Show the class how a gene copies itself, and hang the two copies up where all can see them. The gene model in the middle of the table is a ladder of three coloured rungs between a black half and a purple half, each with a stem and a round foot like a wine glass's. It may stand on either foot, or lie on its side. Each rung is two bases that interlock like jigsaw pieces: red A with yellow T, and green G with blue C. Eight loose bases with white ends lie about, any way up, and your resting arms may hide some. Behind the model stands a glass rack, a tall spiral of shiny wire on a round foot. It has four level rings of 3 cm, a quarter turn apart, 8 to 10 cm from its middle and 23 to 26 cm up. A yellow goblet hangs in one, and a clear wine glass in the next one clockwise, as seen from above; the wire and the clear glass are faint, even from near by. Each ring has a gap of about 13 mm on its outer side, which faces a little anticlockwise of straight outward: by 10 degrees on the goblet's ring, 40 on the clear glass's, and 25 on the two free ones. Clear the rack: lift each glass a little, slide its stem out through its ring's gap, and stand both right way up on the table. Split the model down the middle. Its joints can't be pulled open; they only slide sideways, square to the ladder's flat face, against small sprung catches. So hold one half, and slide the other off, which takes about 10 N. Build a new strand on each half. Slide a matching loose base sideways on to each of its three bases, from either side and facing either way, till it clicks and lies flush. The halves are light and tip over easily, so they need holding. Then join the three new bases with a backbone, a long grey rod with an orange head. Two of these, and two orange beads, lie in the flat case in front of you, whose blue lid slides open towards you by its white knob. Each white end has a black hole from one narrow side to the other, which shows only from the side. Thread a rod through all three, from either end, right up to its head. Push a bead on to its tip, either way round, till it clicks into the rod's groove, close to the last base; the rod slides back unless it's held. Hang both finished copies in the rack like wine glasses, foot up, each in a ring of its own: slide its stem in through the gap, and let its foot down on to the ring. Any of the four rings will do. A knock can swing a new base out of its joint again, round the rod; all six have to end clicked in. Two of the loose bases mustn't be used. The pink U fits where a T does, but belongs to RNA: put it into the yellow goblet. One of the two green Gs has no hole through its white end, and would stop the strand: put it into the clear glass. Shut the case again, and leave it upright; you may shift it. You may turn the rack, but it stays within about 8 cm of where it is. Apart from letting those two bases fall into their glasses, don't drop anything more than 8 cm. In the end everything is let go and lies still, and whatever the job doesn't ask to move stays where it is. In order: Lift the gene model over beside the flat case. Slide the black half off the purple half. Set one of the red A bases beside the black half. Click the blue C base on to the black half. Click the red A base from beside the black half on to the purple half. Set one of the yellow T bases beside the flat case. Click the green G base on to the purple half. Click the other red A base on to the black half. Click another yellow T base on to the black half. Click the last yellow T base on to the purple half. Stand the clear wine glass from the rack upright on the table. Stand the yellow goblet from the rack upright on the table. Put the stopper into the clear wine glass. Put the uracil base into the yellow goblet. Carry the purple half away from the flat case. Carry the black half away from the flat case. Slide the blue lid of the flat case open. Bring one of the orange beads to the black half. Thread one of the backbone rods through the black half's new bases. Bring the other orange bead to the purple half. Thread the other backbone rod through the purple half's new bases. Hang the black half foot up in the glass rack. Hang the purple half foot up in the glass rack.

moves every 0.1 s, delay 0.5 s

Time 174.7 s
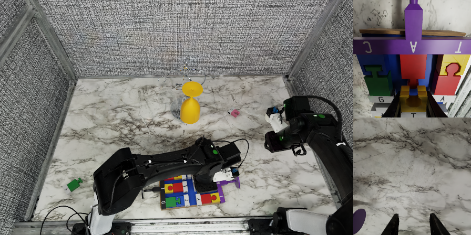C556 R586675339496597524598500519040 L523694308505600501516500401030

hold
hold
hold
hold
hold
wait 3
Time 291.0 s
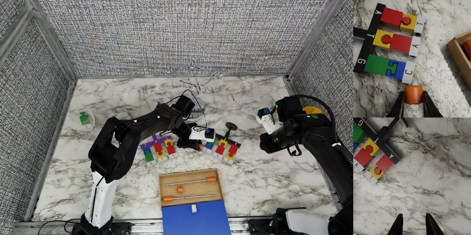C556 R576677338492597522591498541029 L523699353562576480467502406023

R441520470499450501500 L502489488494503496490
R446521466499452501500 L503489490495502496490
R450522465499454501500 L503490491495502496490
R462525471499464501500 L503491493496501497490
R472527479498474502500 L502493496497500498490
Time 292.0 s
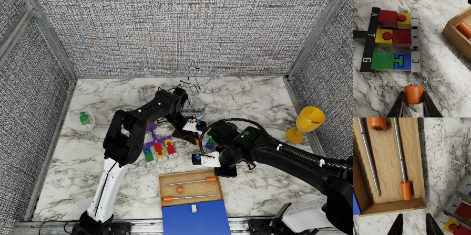C556 R534691319480598502500498600029 L521699355563569465452500412023

R497506495497497500500
R497505494497498500500
R498505494497498500500
R498504495497498500500
R499503496
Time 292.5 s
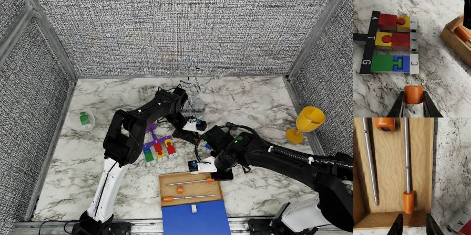C556 R532695319479598502492497600029 L521698354564568464452499412023

R499502498
hold
hold
hold
hold
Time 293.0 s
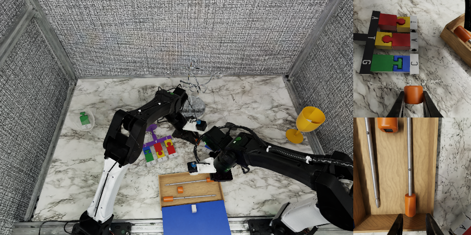C556 R531697318479598499491499600029 L521698354564568464452498412023

R500505499
R499510498
R498514498
R498515499
R498510501
R497507503
R497507503
R497508502
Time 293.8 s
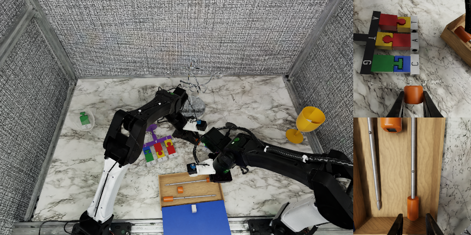C556 R531699317479598498489500599029 L521698355564568464452499412023

R498510501
R498509501
R499507502
R499504502
R499502502
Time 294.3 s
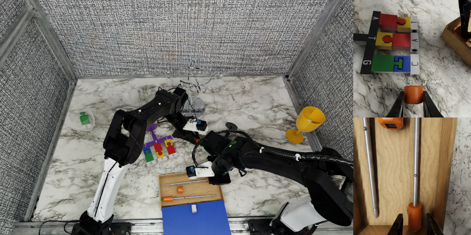C556 R530703316480598497488500599029 L521698355564568464452499412023

R500501502
R500502501
hold
hold
hold
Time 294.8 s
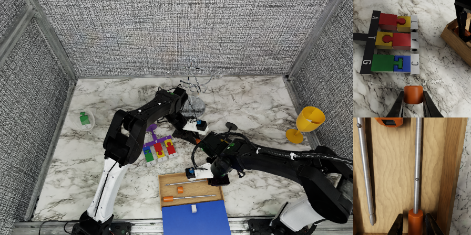C556 R530705316479598498488500599029 L521698355564568464452499412023

hold
hold
R501500500501500500470
R501500500501500500470
R501499501501500500483
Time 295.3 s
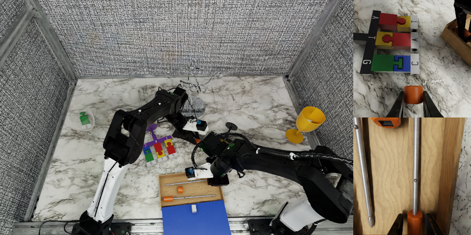C556 R530705316479598498489500599029 L521698355564568464452499412023

R501499500500500500483
R501499500500500500483
R501495500 L500501500
R501491500 L501503499
R501480500 L502508498
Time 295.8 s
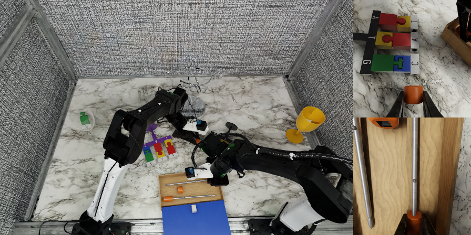C556 R530705316479598498490500599017 L521698355564568464452499412023

R500469501 L503512496
R504462506 L504516494
R510461510502502501490 L504518493
R531471517501506500490 L504515494
R551481523500508499490 L504514495
R567489524499510498490 L502512496
R573494518499510499490 L501510497
R576498506498509500490 L499509497
R575498499498508501490 L499508497
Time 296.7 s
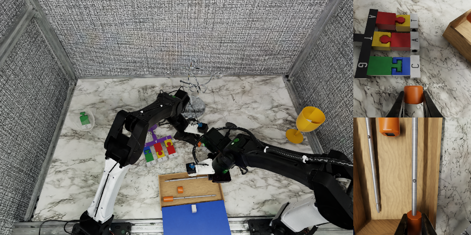C556 R532696319478598500493499600017 L523702353564568464451500413023

R573498489499508502490 L498508497
R570498482500508503490 L498509496
R567499470500509503490 L498508497
R563500463500510504490 L499506498
R553502456501510505490 L500504499
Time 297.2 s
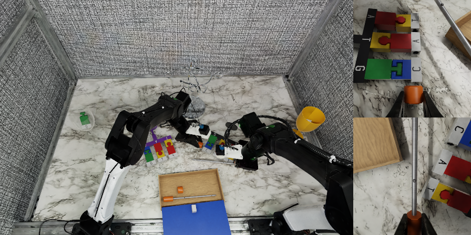C556 R560695329481598504516499599017 L524703353565568465452501413023

R544504453502509505490 L500504499
R523509463502504505490 L500504499
R507512476502500504490 L499504499
R492515492502495504490 L499504499
R489516502503496502490 L499504499
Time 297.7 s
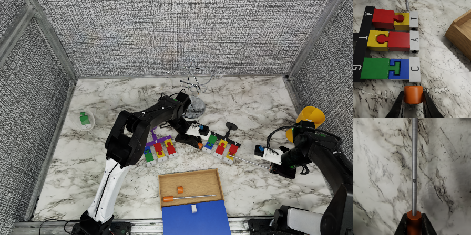C556 R592696322483598510542498591017 L524704353564568465452500412023

R490512508503497501490 L499503500
R490508511503498500490
R491503511
R490501510
R492500507
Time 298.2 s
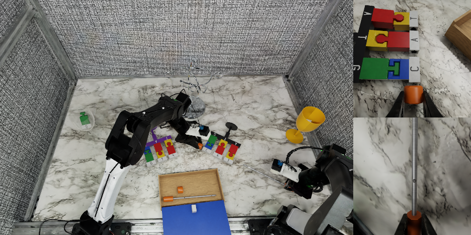C556 R602701309481598511552501586017 L524704352564568464452499412023

R493499505500502502490
R496499503500502502490
R496498502
R497498501
R497498501
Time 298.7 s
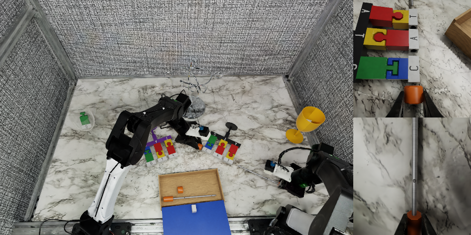C556 R598705312482598512548498588017 L524705352564568464452499412023

R498498500
R498498500
R498498501
R498498500
R498498500
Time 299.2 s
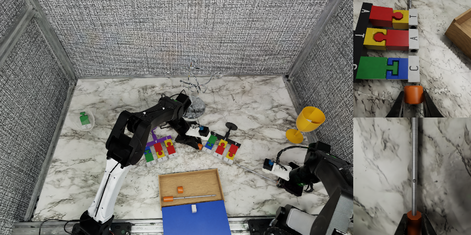C556 R597705313482598512549498587017 L524705352564568464452499412023

R499498500
hold
hold
hold
hold
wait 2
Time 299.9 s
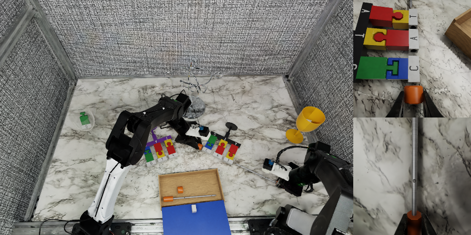C556 R596705313480597512549499587017 L524705352564568464452499412023

hold
R500501499 L501499499
R499502498 L503500499
R497502498 L502500499
R496503498 L502500500
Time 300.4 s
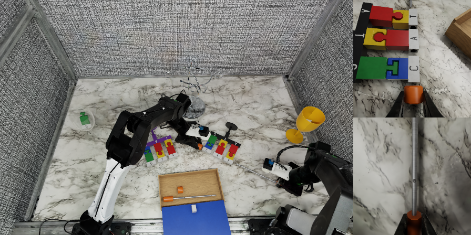C556 R596705313480597512549499587017 L524705352564568464452499412023

R496503498 L502500500
R494503499 L502500500
R495503498 L502500500
R496503498 L502500500
R498504497 L502500500
R498504497 L502500500
R498504497
R498504497
R498503498
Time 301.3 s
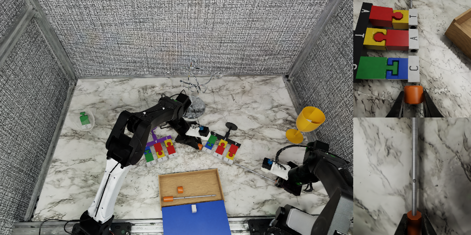C556 R596704313480597512549499587017 L524705352564568464452499412023

hold
hold
hold
hold
hold
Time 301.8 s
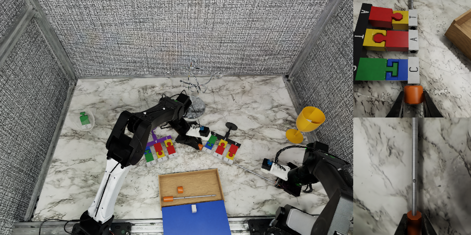C556 R595705312480597512549500587017 L524705352564568464452499412023

hold
R499500500 L499500500500500499490
R498500499
R496500500 L500500499
R495500501
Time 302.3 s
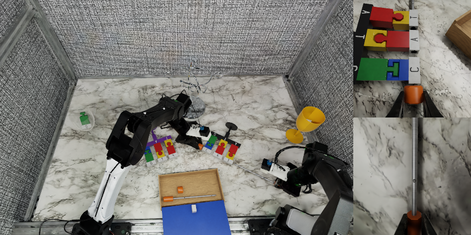C556 R595705313480597513549499587017 L524705352564568464452499412023

R495500503 L499501498
R495500503 L499501498
R496500504 L499500498
R496500504 L500500498
R496500503
R495500503
R496500503
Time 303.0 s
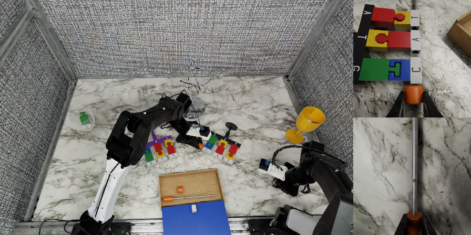C556 R593705313480597512548499587017 L524705353564568465452500412023

R496500503
R498500502
hold
hold
hold
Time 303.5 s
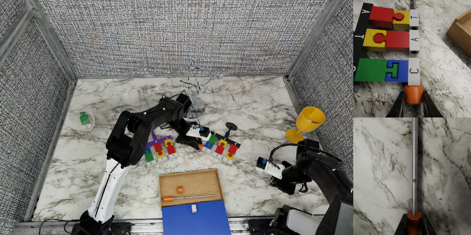C556 R590705314480597513549499587017 L524705352564568464452499412023

hold
hold
hold
hold
hold
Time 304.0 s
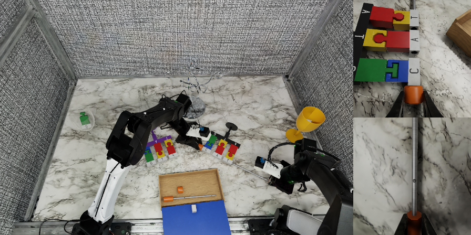C556 R590705315480597512549499587017 L524705352564568464452499412023

hold
R497500502500501500490
R494500503
R490500505
R487500507501502500490
R485500508501503501490
R484500508501503501490
R483500509500503502490
R482500510500503502490
R482500512501503503490
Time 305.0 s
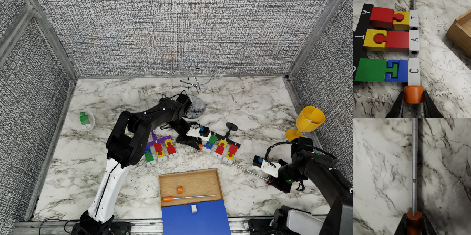C556 R587705316480597513549498587017 L524705352564567464452499412023

R482498513501503502490
R482497514501502502490
R482497515501502502490
R483497515502502502490
R483496515502502502490
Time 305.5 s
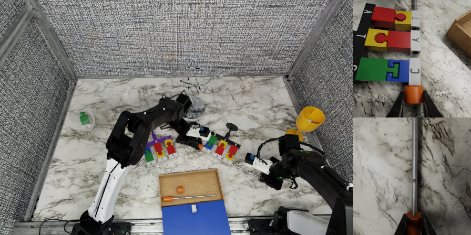C556 R580706319480597513550499587017 L524705352565567464452499412023

R488497512
R489497513502501501490
R489497513503500502490
R489497513503500502490
R490497512503501501490
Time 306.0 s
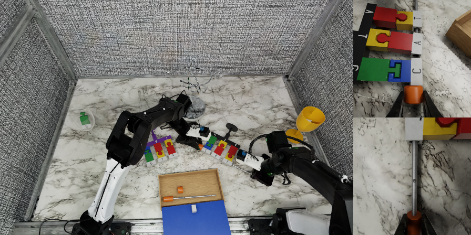C556 R574706322479597512551500586017 L524705352565567464452499412023

R490497511503501501490
R490497512503501501490
R491497512503501502490
R493497511502500502490
R495497509502500502490
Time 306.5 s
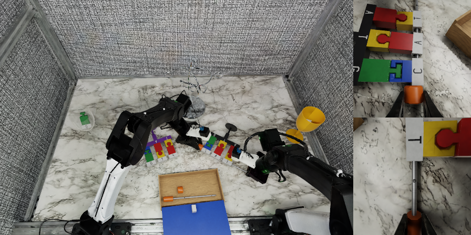C556 R569706324478597512551501586017 L524705352565567464452499412023

R496497509503500502490
R496497508503500502490
R496497508503500502490
R496497508503500502490
R497497508503500502490
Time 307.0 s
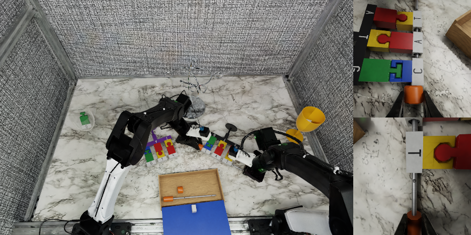C556 R567706326478597512551500586017 L524705352565567464452499412023

R497497508503500502490
R497497507
R497497506
R497497506
R498497505
R498497503
R499498500
R499498499
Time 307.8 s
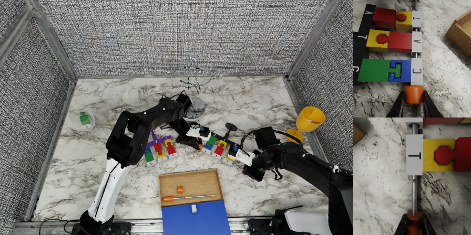C556 R567706326478597513551500586017 L524705352565567464452499412023

hold
hold
hold
hold
hold
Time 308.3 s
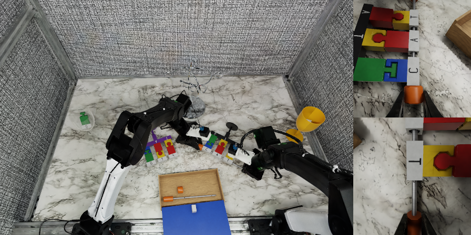C556 R566706328477596515551499586017 L524705352565567464452499412023

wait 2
L499498501
L499497501
L501496500
L503495499
L506495498
L508495497
L508495497
L508495497
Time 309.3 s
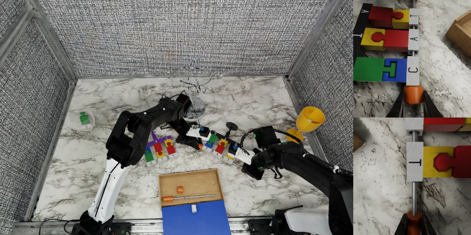C556 R566705328477596515551499586017 L524705352565567464452499412023

L508495498
L509495498
L510495498
L509495498
L509496498
L509496498
